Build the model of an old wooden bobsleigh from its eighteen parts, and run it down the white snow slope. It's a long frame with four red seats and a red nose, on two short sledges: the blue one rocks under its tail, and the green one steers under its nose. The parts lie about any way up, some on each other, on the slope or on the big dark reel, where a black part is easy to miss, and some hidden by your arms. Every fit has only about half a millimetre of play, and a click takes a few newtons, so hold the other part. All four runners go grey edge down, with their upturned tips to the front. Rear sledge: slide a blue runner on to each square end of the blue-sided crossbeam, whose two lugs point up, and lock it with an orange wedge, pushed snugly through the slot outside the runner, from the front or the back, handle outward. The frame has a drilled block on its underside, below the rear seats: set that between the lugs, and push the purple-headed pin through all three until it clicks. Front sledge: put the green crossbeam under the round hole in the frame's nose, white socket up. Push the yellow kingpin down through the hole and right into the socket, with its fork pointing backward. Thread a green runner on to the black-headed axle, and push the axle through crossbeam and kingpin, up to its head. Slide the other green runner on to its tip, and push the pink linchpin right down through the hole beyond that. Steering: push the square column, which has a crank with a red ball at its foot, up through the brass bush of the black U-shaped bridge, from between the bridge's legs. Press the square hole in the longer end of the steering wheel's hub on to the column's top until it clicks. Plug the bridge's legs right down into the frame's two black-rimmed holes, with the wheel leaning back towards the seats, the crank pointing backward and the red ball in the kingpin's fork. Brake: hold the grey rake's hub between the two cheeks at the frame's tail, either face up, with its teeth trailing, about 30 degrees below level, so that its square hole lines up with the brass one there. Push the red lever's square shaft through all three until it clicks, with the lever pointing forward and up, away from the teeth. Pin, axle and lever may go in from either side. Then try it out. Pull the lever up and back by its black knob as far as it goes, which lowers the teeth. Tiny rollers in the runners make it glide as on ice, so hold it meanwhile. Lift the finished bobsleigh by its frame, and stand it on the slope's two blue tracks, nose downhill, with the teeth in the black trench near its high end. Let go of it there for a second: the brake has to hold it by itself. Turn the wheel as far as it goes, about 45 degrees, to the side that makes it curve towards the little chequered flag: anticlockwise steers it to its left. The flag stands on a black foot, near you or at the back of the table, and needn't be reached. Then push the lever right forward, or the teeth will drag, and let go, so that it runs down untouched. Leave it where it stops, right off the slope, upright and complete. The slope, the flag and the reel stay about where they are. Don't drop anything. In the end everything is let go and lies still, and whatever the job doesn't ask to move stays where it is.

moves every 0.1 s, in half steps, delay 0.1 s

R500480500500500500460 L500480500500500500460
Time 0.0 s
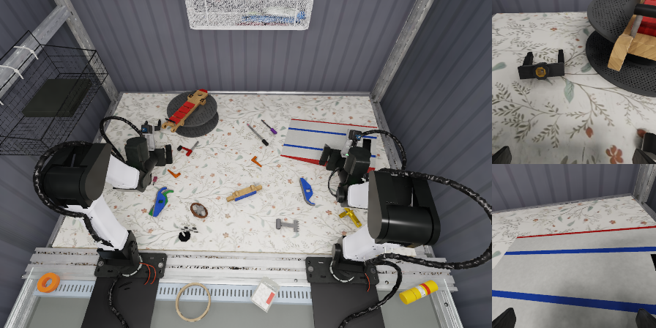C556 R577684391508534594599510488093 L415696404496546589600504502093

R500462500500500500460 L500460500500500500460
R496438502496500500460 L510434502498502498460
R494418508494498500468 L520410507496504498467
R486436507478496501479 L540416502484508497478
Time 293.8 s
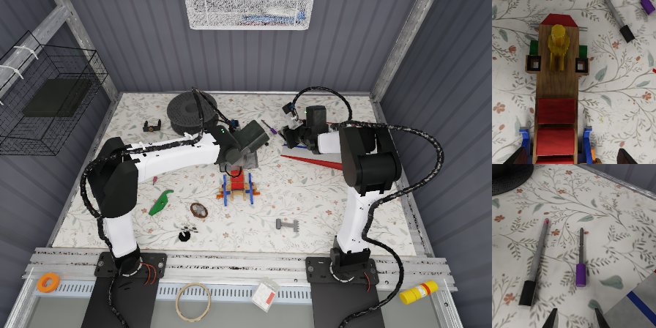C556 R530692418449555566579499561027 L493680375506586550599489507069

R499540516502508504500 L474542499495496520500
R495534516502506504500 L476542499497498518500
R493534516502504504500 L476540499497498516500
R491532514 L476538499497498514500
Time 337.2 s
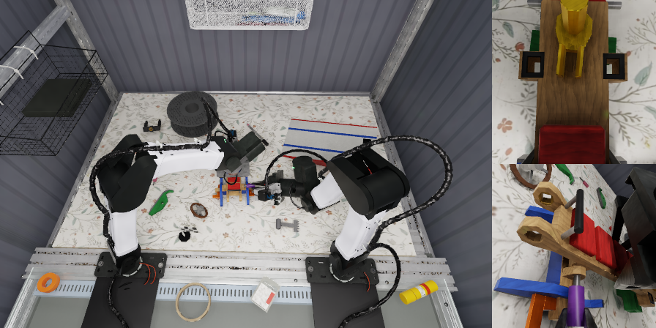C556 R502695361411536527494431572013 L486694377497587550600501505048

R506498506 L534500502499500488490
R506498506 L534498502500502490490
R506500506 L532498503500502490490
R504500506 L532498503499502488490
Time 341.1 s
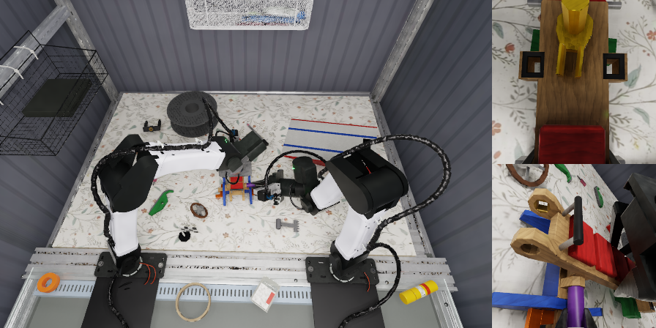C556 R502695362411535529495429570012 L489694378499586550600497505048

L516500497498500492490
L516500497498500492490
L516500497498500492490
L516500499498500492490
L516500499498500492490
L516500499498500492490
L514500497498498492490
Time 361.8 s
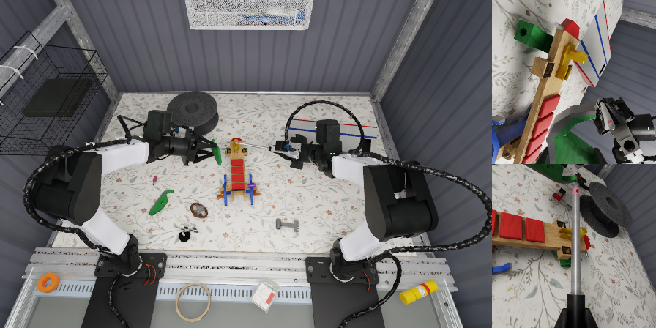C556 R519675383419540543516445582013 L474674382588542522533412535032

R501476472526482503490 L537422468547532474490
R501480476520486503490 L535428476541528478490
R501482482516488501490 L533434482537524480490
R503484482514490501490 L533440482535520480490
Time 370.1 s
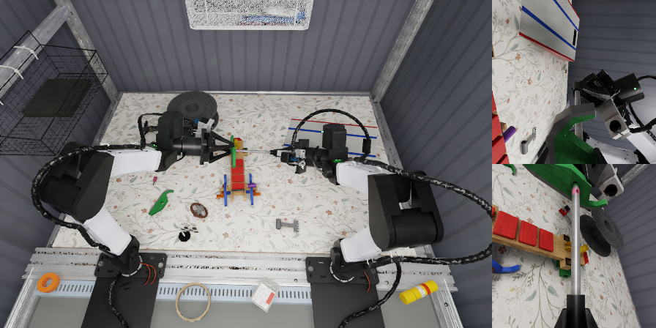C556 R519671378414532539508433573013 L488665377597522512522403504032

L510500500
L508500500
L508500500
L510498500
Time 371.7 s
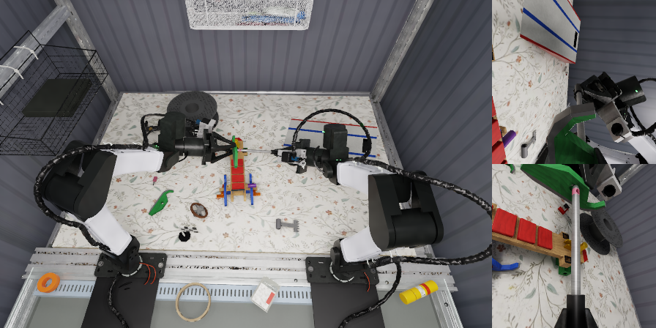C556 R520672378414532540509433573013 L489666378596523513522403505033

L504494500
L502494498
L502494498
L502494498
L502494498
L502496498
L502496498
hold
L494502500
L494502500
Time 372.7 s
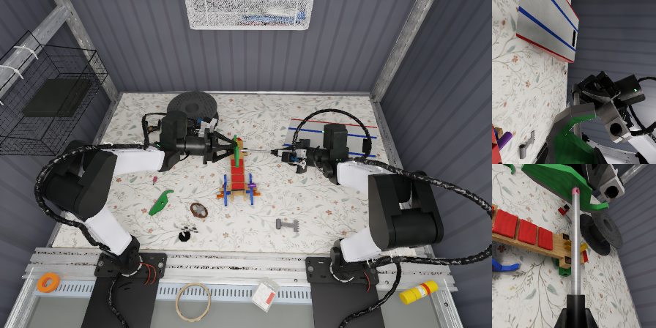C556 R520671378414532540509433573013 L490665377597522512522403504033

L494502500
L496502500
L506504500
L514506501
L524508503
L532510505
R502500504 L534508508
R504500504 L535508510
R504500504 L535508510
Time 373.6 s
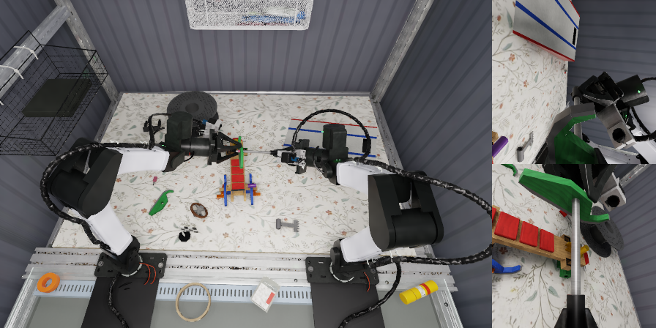C556 R519671377414532539508433573013 L494667377597523511522403504033

R504500504 L533508511
R502500504 L526506509
R502500504 L522504509
L522504507
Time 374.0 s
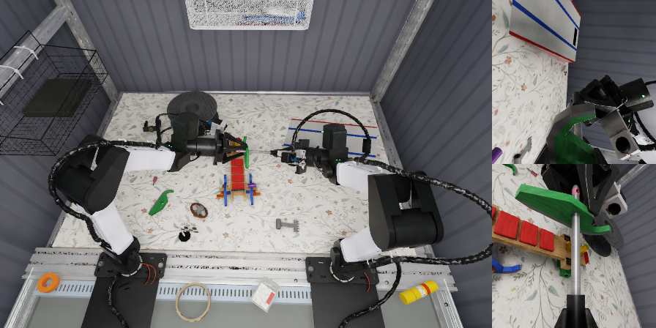C556 R520672377414532539508433573013 L498668378597523511523403505033

L524504507
L522504507
L516502505
L512502505
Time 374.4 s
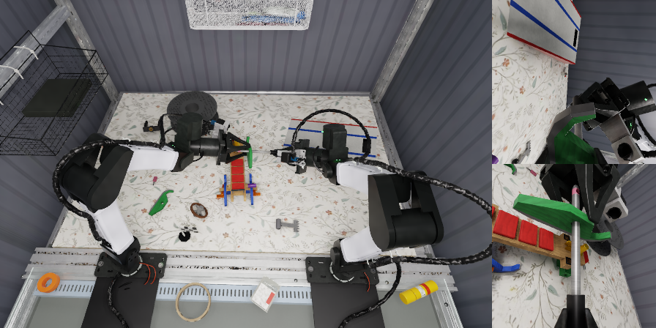C556 R520672378414532539508433573013 L500668378597523511523403505033

L512502505
L516502505
L514502505
L512502503
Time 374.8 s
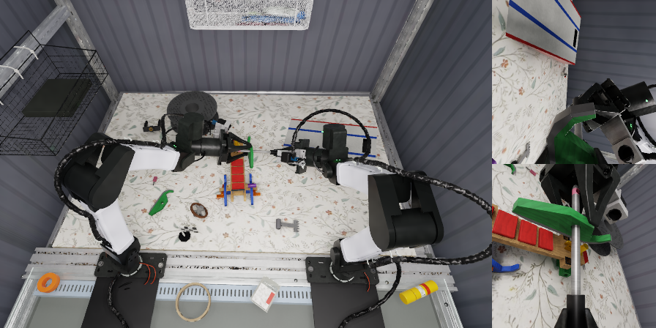C556 R520671378414532540509433573013 L501668379597523511523403505033

L508502504
L508502504
L508502504
L508502502
L506502502
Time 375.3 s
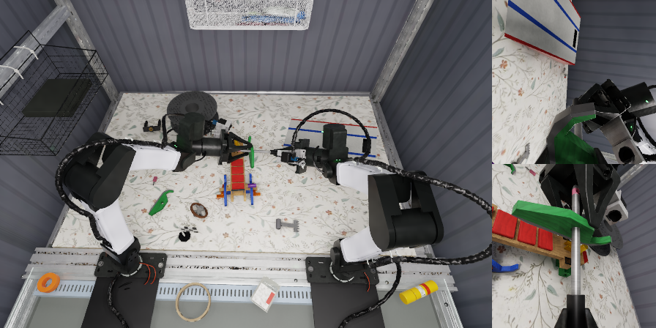C556 R520671378414532540509432573013 L502669379597523512523403505033

L504502502
hold
hold
hold
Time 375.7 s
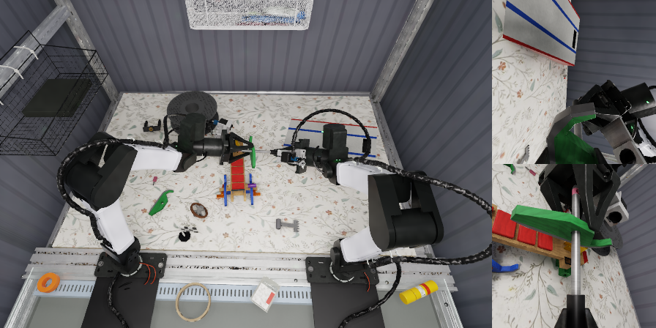C556 R520671378414532540509432573013 L502669379597523512522403504033

hold
L500500500500500500523
L500500500500502500523
L496500502500500500520
L492498508
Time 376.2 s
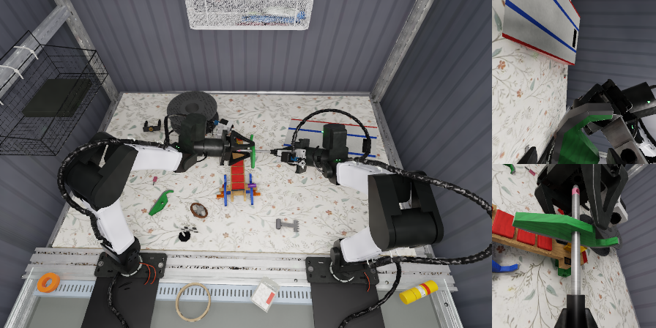C556 R520671378414532540509432573013 L503669378597523512522403504053

L492498508
L492498508
L494498504
L494498504
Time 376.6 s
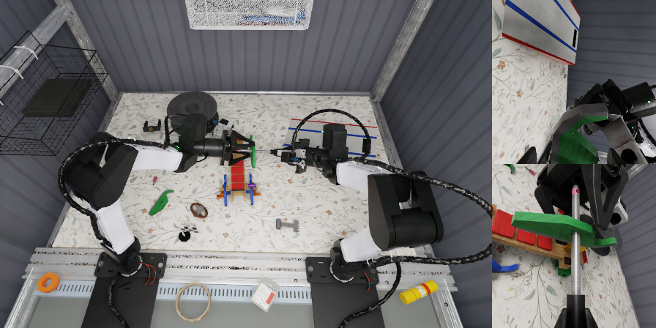C556 R520671378414532540509432573013 L503669378597523511522403504054

L494498504
L494498504
L494498504
L494498504
L496498504
L496500504
hold
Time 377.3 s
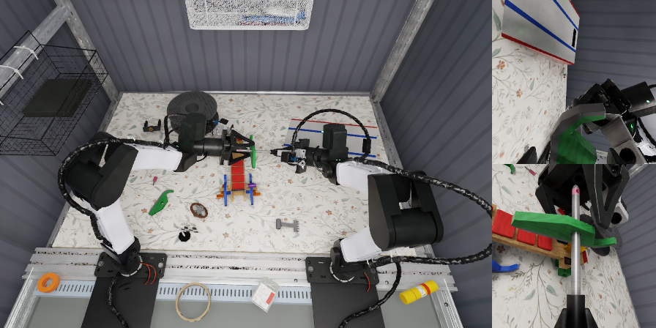C556 R520671378414532540509432573013 L503669379597522511522403504054

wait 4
L484496497
L470492495
R500500500 L452482502506500502500
R500502500 L442470505512500503500
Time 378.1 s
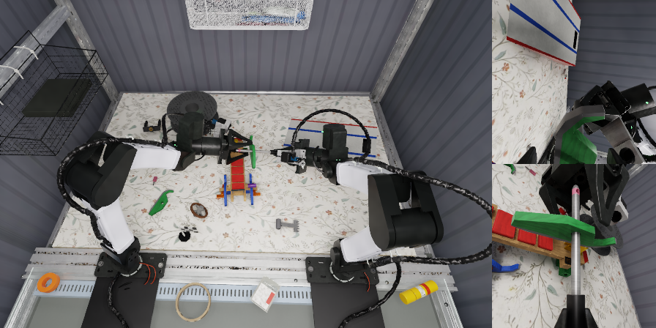C556 R520672378414532540509433573013 L500669380597523512522403504054

R502508500498498502490 L451458520524500507500
R502512500498496502490 L466452538535500512500
R502508500 L485464531529502511500
R504506500 L486460535535500512500
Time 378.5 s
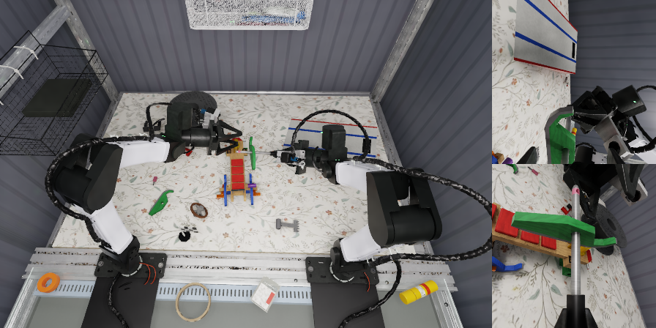C556 R520674378414533538508435575013 L493662386596524517525403493054

R504504502504494502490 L480464541537498516500
R502504502504494502490 L482470535529498513500
R502506502504494502490 L478462543535496516500
R504502502506494502490 L474466547535494520500
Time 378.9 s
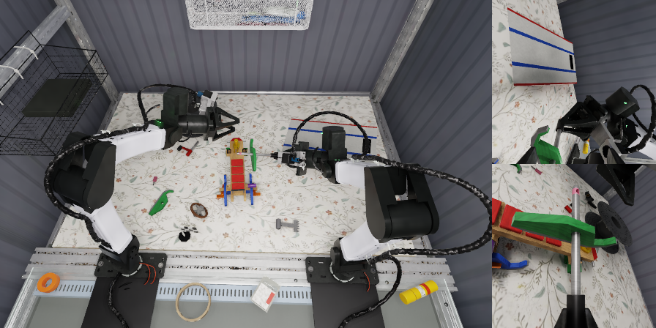C556 R520676378413534537508437577013 L491655393595525520530407476054

R504498502508494502490 L480476537527494517500
R504500504508494502490 L474476541531494521500
R502502504508494504490 L472482541533494525500
R504504508510494504490 L466478548537496530500
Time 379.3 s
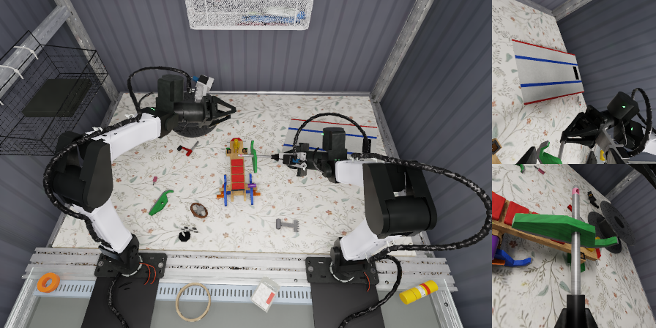C556 R521678378413534535507437578013 L488648399593528526536415461054

R506504510512496501490 L462480550541498532500
R509504512514496501490 L464500542540500536500
R511504514516498499490 L466518536536502540500
R513506517516498499490 L469534529532506543500
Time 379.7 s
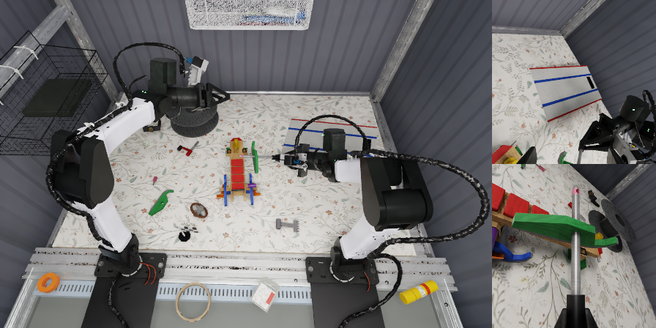C556 R522680379412533535507437577013 L483641406589531532545429445054

R513506519518500497490 L469538525532508545500
R515504523520502497490 L471550519530512547500
R515502527524502495490 L473558513528514547500
R519504531526504493490 L480570507524520547500
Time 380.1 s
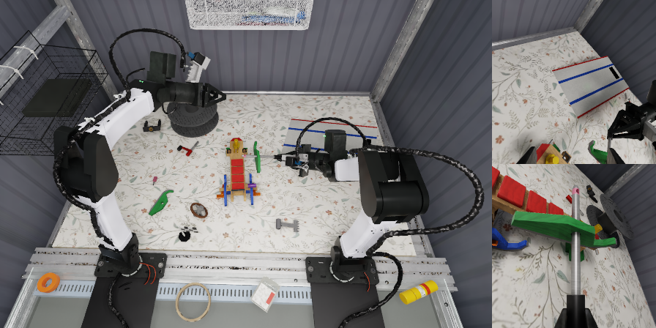C556 R523683381413532537507434575013 L479643411584542535553449432054

R520504533526506491490 L484576501522524547500
R522502537528508491490 L486584497520526547500
R526502541528510489490 L486588491518530547500
R528502543530512489490 L487592485516532545500
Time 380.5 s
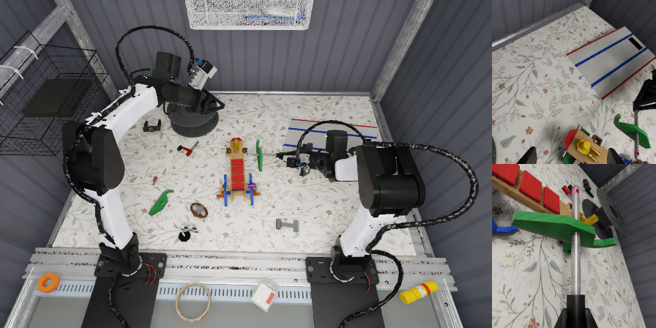C556 R526685384414531541507429570013 L477652412578554531553470420054

R530500545529514487490 L489594480514536545500
R530498545531514487490 L489594474512538544500
R530498545529516487490 L491594470510540542500
R532498543529516487490 L492592464508542540500
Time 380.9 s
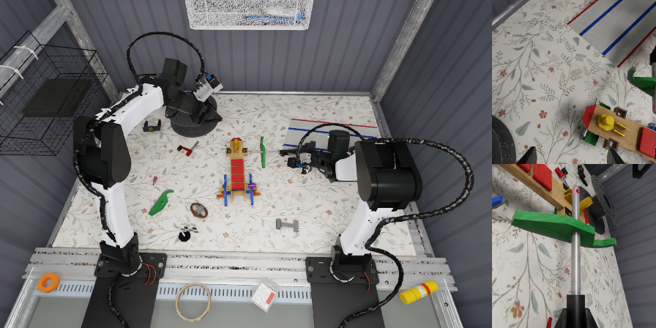C556 R529686390418531548507422562013 L474666411570568523541488410054

R532496543529516485490 L492590462506544538500
R532496541529516485490 L492588460506546536500
R532496539529514485490 L490588458504546534500
R530496537527514487490 L492584458501544530500
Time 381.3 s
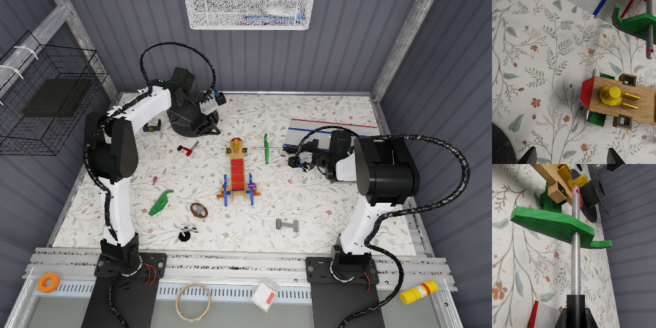C556 R533688394423530556506416554013 L473678408562578512522498403054

R528492533524512489490 L494574460499538526500
R523488527522510491490 L496558466499530522500
R519488521518508491490 L499548470497520516500
R515488519516508493490 L503544476497514512500
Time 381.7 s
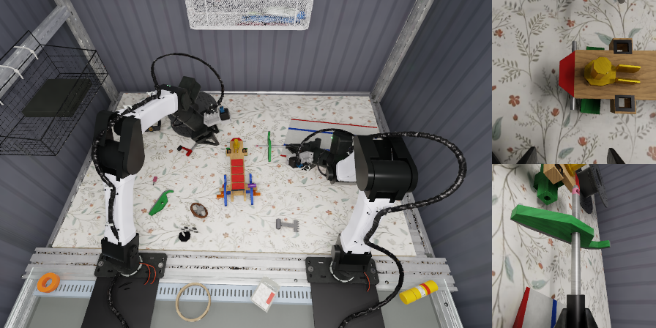C556 R535688397426529560505413548013 L472687404555583504505501400054

R513490517514506493490 L503544478494510510500
R513490515512506493490 L503546478492506510500
R513492513512506493490 L503546478492506508500
R511492514512506495490 L503540478492504508500
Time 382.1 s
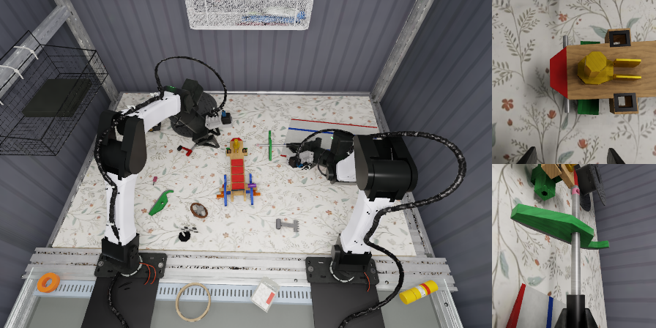C556 R536688398426528561505412547013 L473690404554584502500503400054

R511492514510506496490 L503540476490502508500
R511492512510506496490 L503544476490502508500
R508492510508504496490 L505550474488500507500
R506494506506502498490 L503546474488500507500
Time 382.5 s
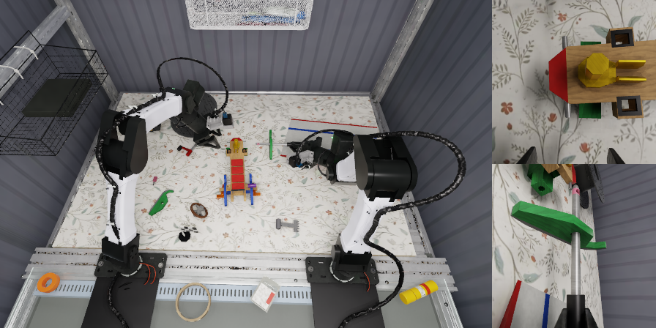C556 R537688399428528563504410544013 L474691404553585502498504400054

R504496504 L501540474488500507500
L501532476490500506500
L499530476490500506500
L499530476490500506500
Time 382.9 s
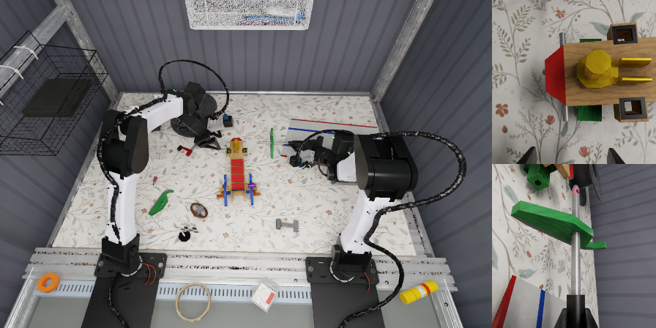C556 R538687399429527565504409542013 L474693404553585502498504400054

L499530474490500506500
L499526478490500506500
L499516488494498504500
L498508494
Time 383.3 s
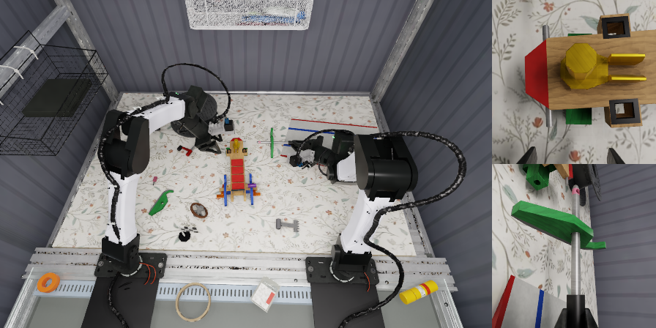C556 R538687400429527565504409542013 L474696401552586499497501400054

L496504496
hold
hold
L500496502
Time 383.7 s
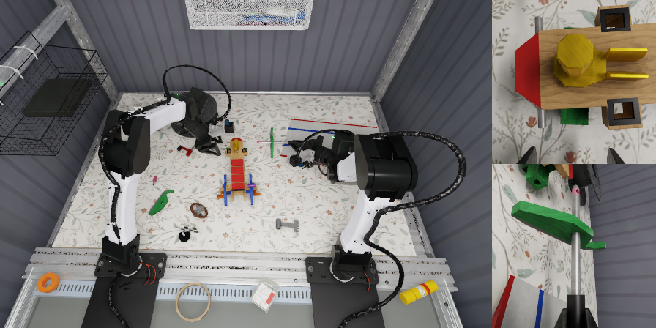C556 R538687400429527565504409542013 L474697401551586498498499400054

L500496502
L500496502
L500496502
L500496502
L500496502
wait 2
L508504500498500500487
L516510497498500500487
